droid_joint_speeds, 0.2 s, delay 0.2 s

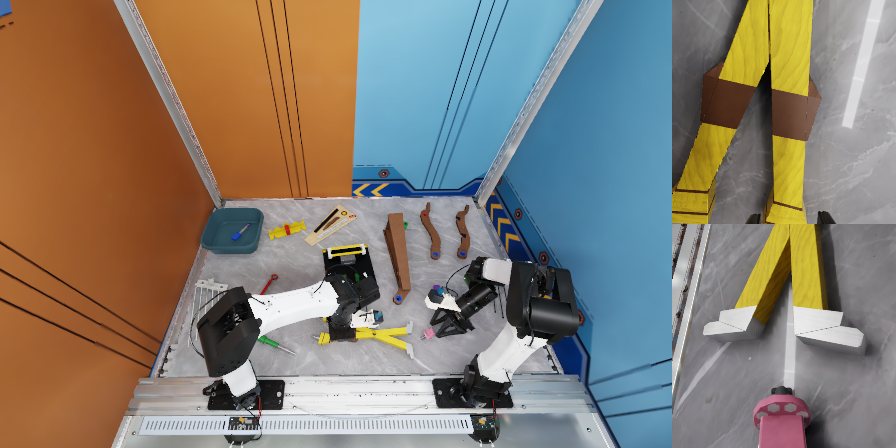R joints -13 101 49 -73 -36 -107, 162 -240 41, -33 68 -66, 91 5 -42, 44. L joints -60 96 68 -61 0 24, 148 49 65, 0 1 -100, -100 -9 0, 26. Camera -129 51 876, 64 1 -76, 0 -100 -1

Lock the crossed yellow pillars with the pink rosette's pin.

[0.05, -0.01, -0.07, 0.10, -0.04, 0.06, 0.54, 0.00, 0.00, 0.00, 0.00, 0.00, 0.00, 0.73]
